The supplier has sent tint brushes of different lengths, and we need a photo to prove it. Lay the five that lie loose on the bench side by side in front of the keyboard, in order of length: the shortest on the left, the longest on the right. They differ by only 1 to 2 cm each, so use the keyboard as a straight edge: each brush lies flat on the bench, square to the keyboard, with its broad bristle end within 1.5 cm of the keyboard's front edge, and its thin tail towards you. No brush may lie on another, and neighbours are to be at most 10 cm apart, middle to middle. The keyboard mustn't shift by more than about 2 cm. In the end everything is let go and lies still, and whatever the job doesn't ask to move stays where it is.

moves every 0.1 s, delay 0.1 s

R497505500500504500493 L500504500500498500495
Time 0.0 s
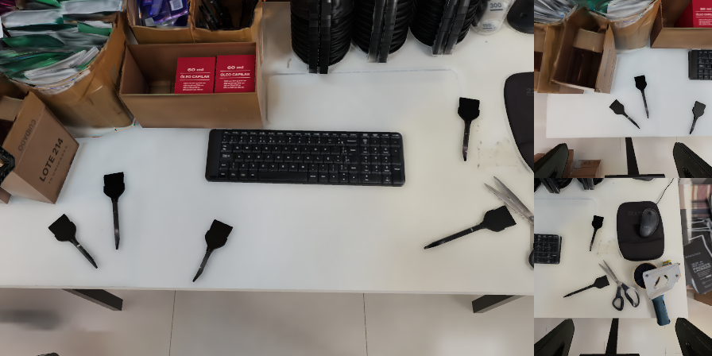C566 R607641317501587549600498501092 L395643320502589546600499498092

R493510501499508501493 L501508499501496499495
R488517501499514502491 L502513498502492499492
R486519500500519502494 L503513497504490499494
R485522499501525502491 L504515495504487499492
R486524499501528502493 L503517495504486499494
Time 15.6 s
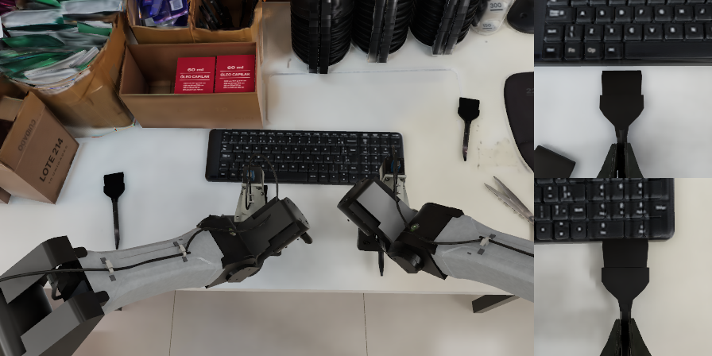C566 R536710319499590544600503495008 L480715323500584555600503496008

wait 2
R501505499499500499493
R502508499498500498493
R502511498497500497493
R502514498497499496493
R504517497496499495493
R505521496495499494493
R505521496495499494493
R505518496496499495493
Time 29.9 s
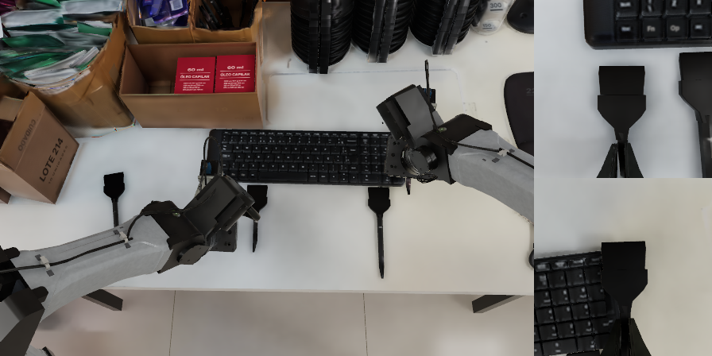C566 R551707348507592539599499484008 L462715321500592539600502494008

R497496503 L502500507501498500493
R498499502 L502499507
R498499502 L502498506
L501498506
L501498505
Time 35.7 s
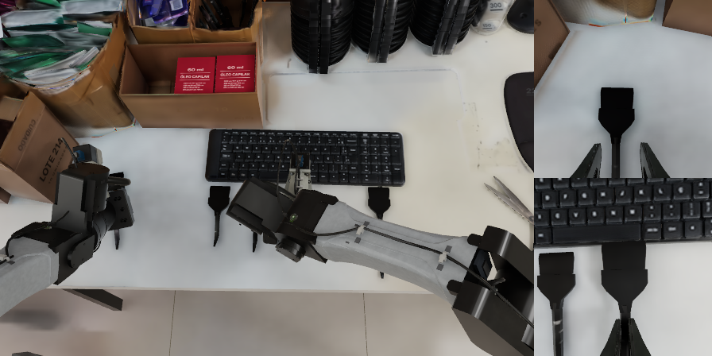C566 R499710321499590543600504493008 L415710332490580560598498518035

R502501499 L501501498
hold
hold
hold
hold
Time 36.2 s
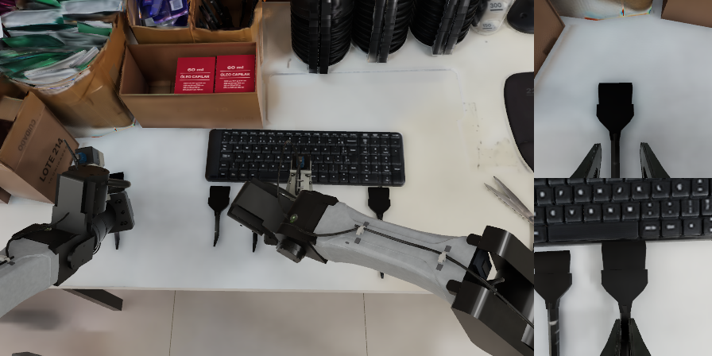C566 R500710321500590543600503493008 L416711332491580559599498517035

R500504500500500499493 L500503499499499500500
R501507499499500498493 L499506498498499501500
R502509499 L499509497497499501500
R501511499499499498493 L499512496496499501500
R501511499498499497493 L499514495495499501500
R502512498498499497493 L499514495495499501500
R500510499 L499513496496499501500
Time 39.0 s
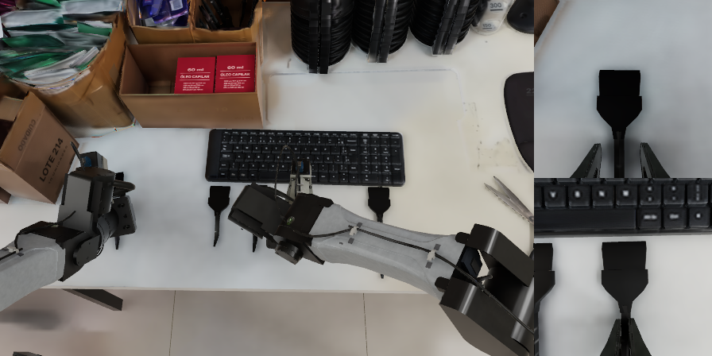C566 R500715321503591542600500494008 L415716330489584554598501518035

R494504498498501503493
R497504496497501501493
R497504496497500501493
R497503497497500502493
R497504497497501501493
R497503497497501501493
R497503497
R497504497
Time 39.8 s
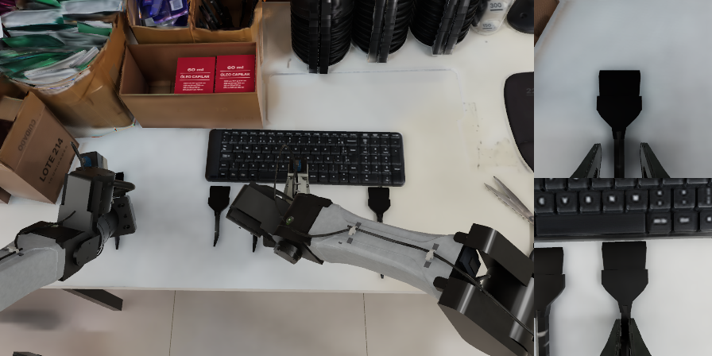C566 R499715321501591542600502495008 L415716330489584554598501518035

R497503497497500502493
R496499497498500503493 L500499500501501500464
R495494497499500504493 L500499500501501500464
R496494497499501503529 L501492502503501499489
R496494497498501503529 L502485504506501499493
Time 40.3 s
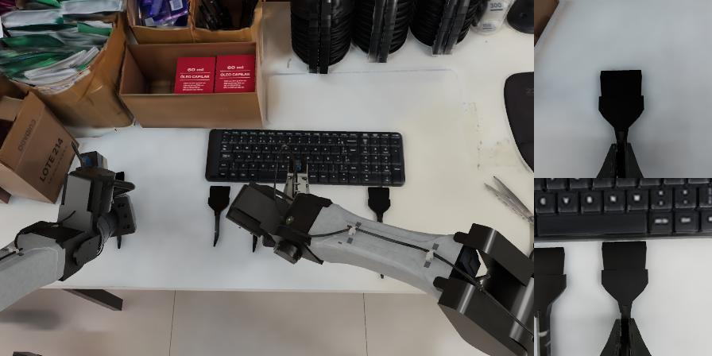C566 R498715321500591542600502495012 L415715330489584554598501518008

R497490498499501504519 L502476506509501498493
R497485499500501504500 L502470508511501497493
R496476500501501506500 L509476504508501498493
R495467501502501508500 L517484501504502499493
R502464500502501508519 L528490498
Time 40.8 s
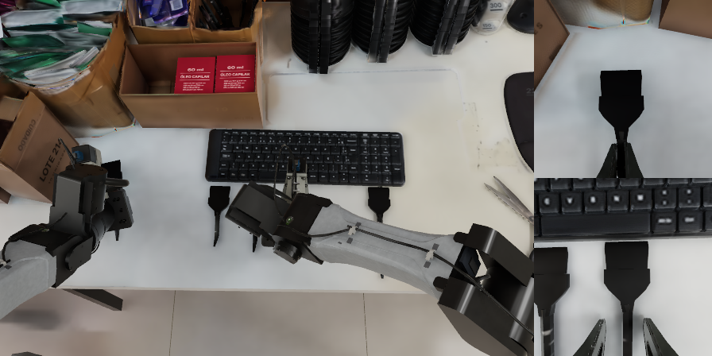C566 R498715321499591542600503495035 L417708332491579561599498517008

R508461499502500507519 L535490498502501499493
R518459499502500506528 L539492498502500499493
R525458501502500506519 L539496497500499499493
R521463503503500506509 L526498498
R522465504503500506519 L526498499501497499493
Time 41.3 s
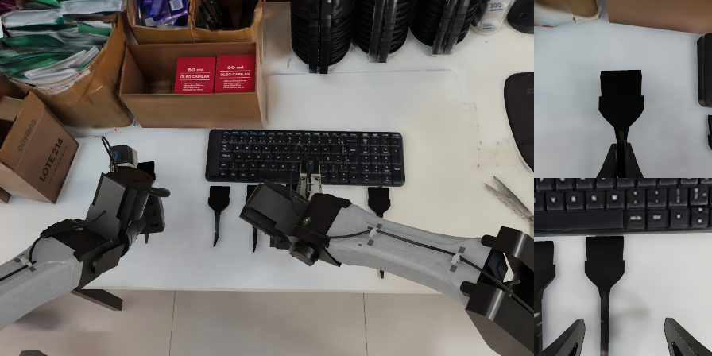C566 R505710319499591540600503495073 L433706330496579561600498510008

R525467502503499505519 L530497498501497500493
R524469501502500504509 L529498497
R524467503503500505500 L531498498501498499493
R527468501503499505500 L533498498
R528469501502499504500 L534499498500499500493
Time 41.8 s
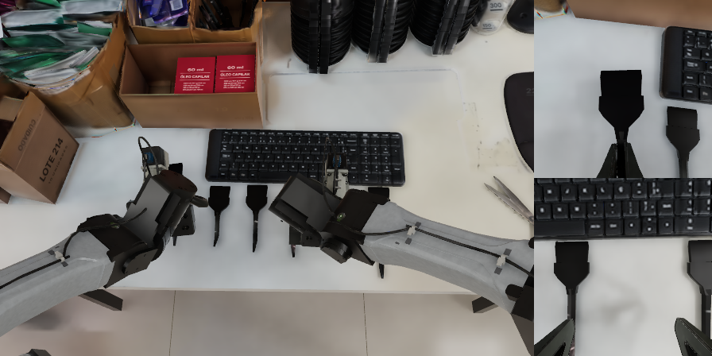C566 R515707319500592540600502495091 L446705329497579561600498508008

R530468502503499504500 L535499497
R532469501503499504500 L536498498501498500493
R532472499502499504500 L535499498501499499493
R533471500503499504500 L535499497
R536472499503498503500 L535500497500499500493
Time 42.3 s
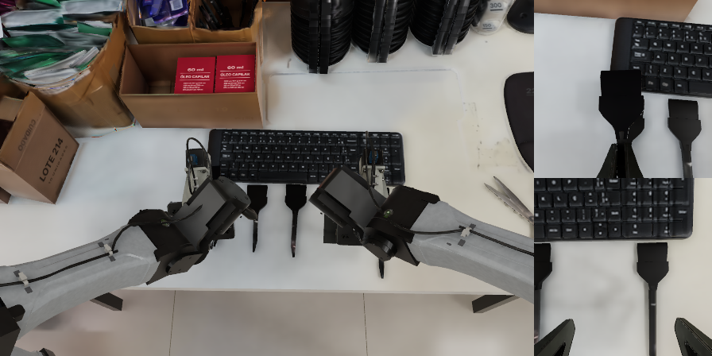C566 R529703318501592539600501495091 L462705328498580560600498505008

R531474500503498503500 L530500497
R533474500503498503500 L529500498
R537476498502498503500 L530500497501499500493
R534477497502498502500 L528501498
R535477497502497502500 L527501497501500500493
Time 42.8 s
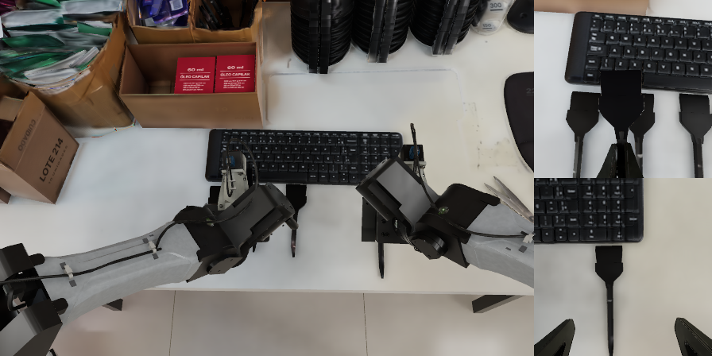C566 R543699318501592539600501496091 L477705326500581559600498503008

R537478496502497502500 L526501497
R538479496501498501500 L525501498500499500493
R537479496502497501500 L528502497500500500493
R538480495502496501500 L530503497
R530483494502497501500 L524503497
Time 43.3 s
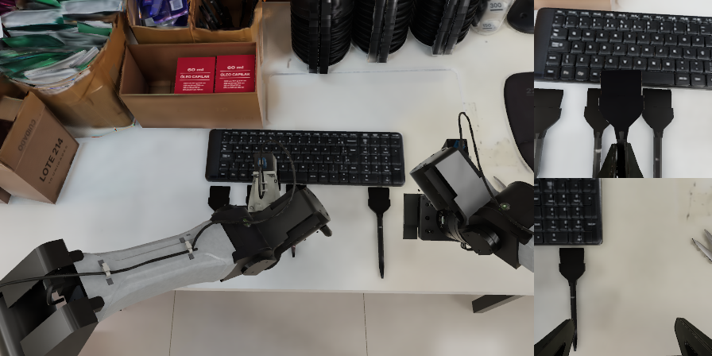C566 R559695317502592538600499496091 L489706325501581558600498501008

R523483495502496502500 L524503496501500501493
R520485495502497502500 L526503497500500501493
R515488495502498502500 L531503497
R507488496503498502500 L533504496500501500493
R502489496502498502500 L531505496
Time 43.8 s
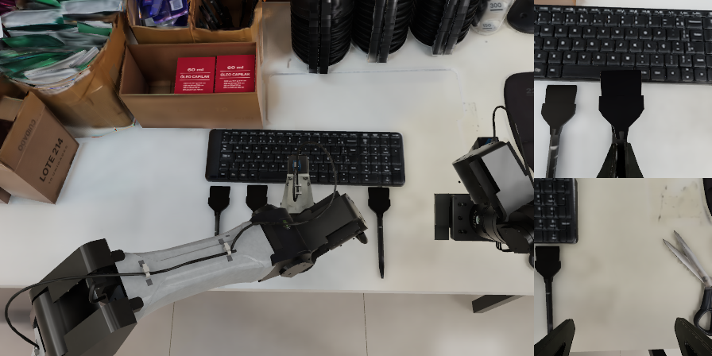C566 R568692316503593538600498498091 L501706324502582558600499498008

R502490497502499503500 L530505496500500501493
R502489497503500503500 L527506496500500501493
R502489497503500503500 L525507497
R502491498502500502500 L515506498
R502495498 L512507498501500501493
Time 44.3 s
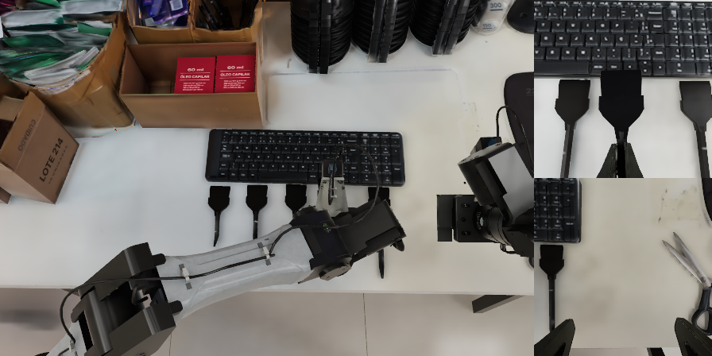C566 R568690316501592539600500499091 L514707322504582557600498496008

R501499499 L510507498
L507511498
L502514498500499503493
L499512498500499503493
L498511499500499503493
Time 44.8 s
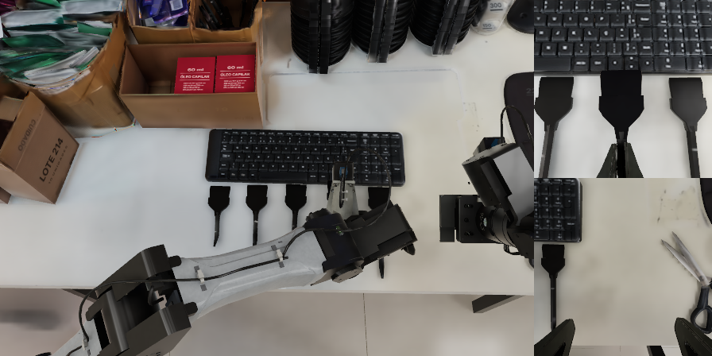C566 R568690315500592539600500499091 L517710322504583556600499495008

L498510499500499503493
L498511499500499503493
L497513499500499503493
L496513498500499503493
L497511498500499503493
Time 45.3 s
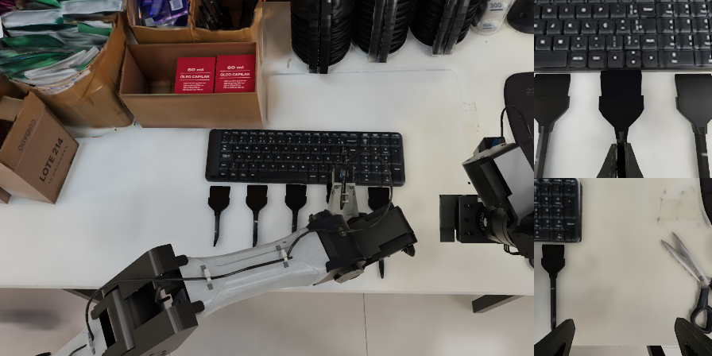C566 R568690315500592539600500499091 L517712322502583556600501495008

L497510498500499503493
L497509499
L498507499
L498505499
L498505499
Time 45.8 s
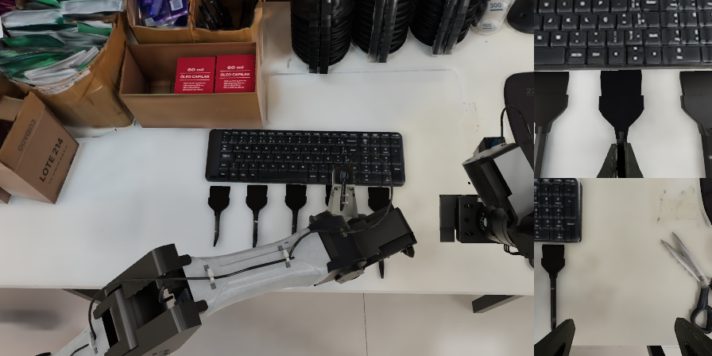C566 R568690315500592539600500499091 L517714322501583555600502495008

L498504499
L499503499
hold
hold
hold
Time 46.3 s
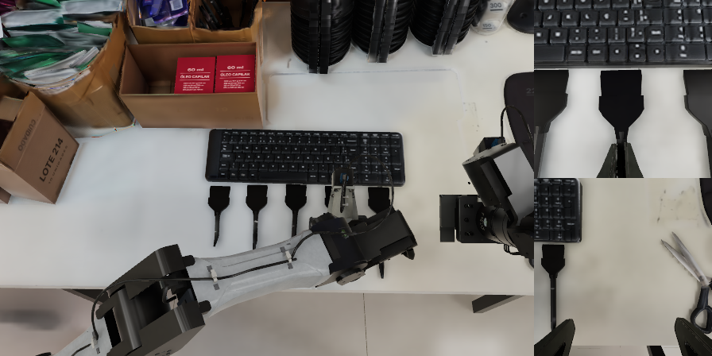C566 R568690315500592539600500499091 L517715322500583556600503496008

hold
L500500500500500500529
L500500500500500500529
L500500500500500500519
hold
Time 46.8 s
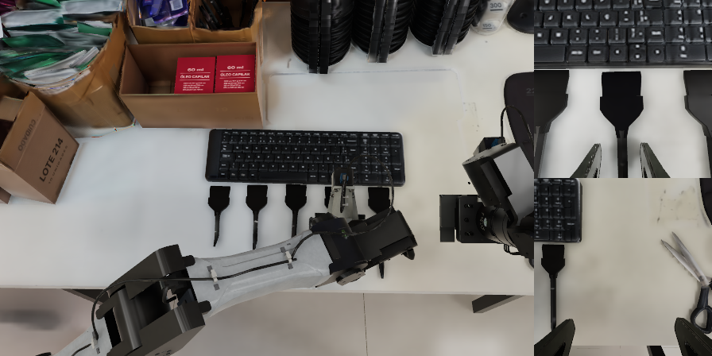C566 R568690315500592539600500499091 L516715322500583556600503496035

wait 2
L502490500501500498500
L504479501502500496500
L505470502503500494500
L506461503504500492500
L499460502503500492519
L493460501502500493519
L481466500501500495527
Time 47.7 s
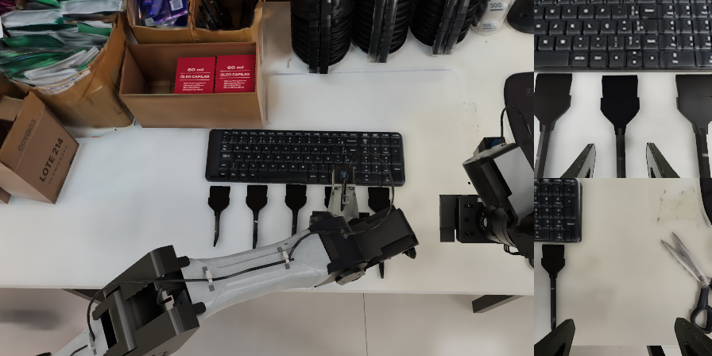C566 R568690315500592539600500499091 L517710322502582557600500496050

L471476499499500497519
L465482498498500498528
L461482501497500498520
L459481502497500498509
L458481501497501498500
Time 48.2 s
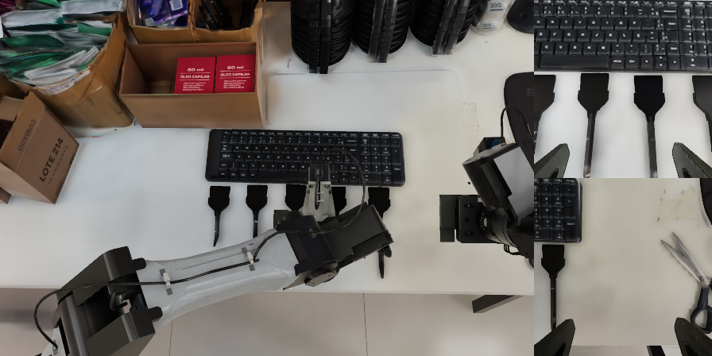C566 R568690315500592539600500499091 L506705320502583556600500497091

L456482499497501498500
L455483499497501499500
L468487500497501498500
L468488499497502498500
L462490497497502499500
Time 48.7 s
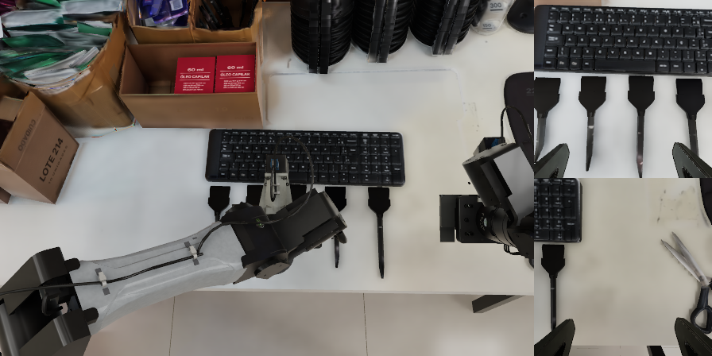C566 R568690315500592539600500499091 L491700320501584554600500499091

L464490497497502499500
L463487499497501498500
L460489497497502498500
L461491497497502499500
L460491496497502499500
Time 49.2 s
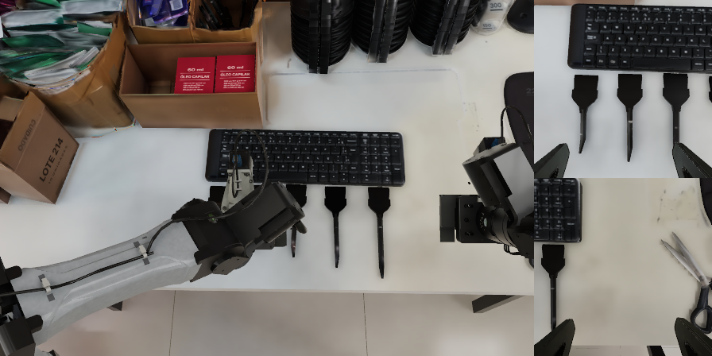C566 R568690315500592539600500499091 L476697320499586551600501500091

L459492495496502499500
L459493495496502499500
L458493494496502499500
L456495492495503500500
L456496492495503500500
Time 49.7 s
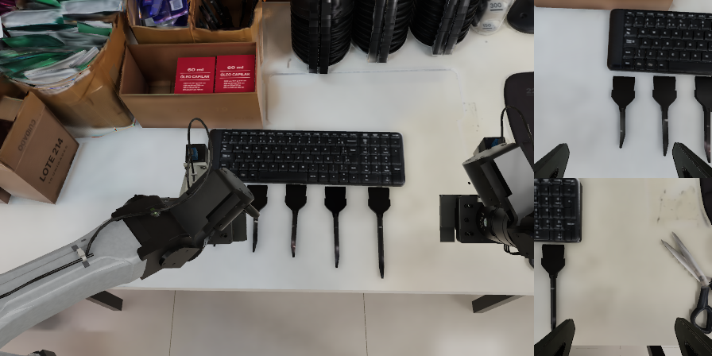C566 R568690315500592539600500499091 L461693320499588548600501501091

L456496492495503500500
L457496491495504500500
L461497491495504500500
L467498491496504500500
L472500491496505500500
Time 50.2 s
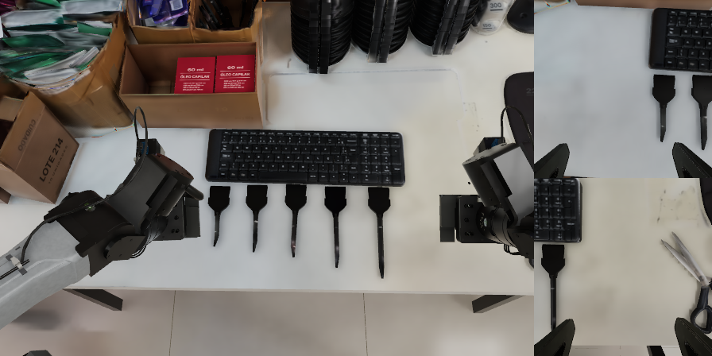C566 R568690315500592539600500499091 L444690320497590545600502503091

L476502491496504500500
L480502491497504499500
L484502491497504499500
L486502491497503499500
L487503492498503499500
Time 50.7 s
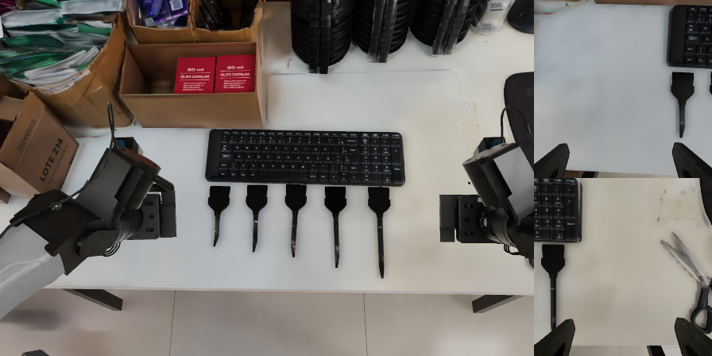C566 R568690315500592539600500499091 L436689319497591542600503502091

L488503492498503499500
L488503492498502499500
L488502492498502499500
L490503492498502498500
L493504492498502498500
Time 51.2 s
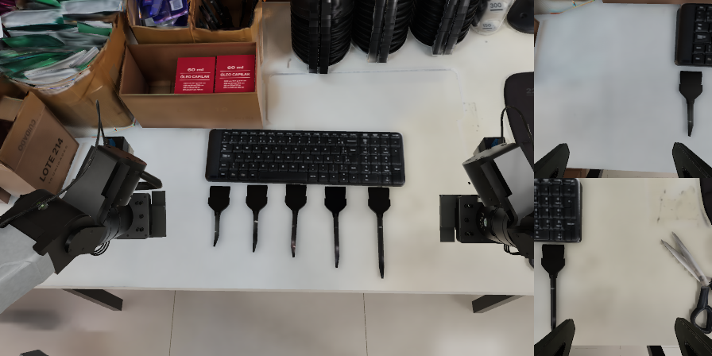C566 R568690315500592539600500499091 L433688319496591542600503501091

L496504492498502498500
L497504492498502499500
L496504492
L496504493
L497503495
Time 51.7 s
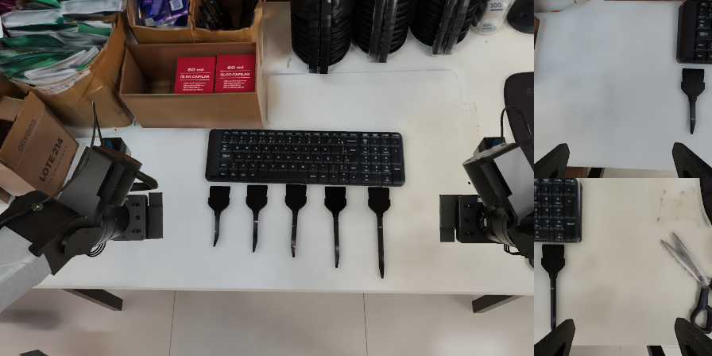C566 R568690315500592539600500499091 L432689318497591541600503500091

L499502497
L500501498
hold
hold
hold
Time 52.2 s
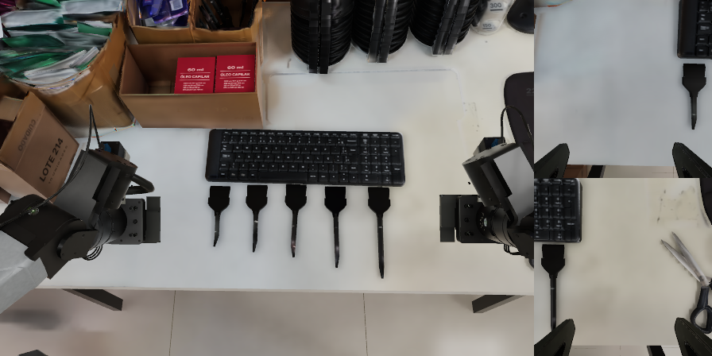C566 R568690315500592539600500499091 L431689317498592540600502499091

hold
hold
hold
hold
hold
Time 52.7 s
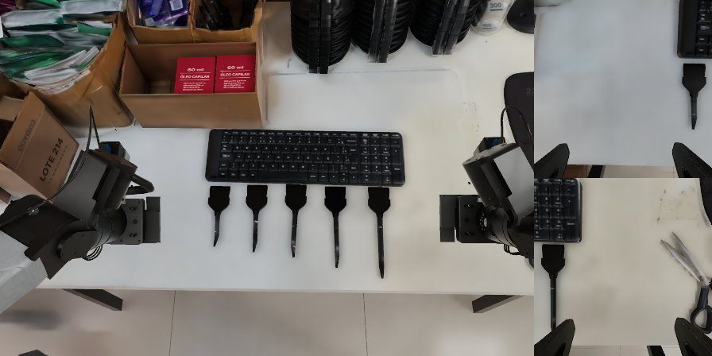C566 R568690315500592539600500499091 L431689317498592540600502499091

hold
hold
hold
hold
hold
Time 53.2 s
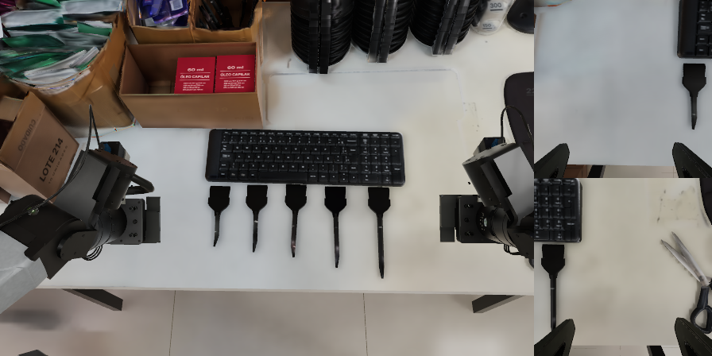C566 R568690315500592539600500499091 L431689317498592540600502499091

done
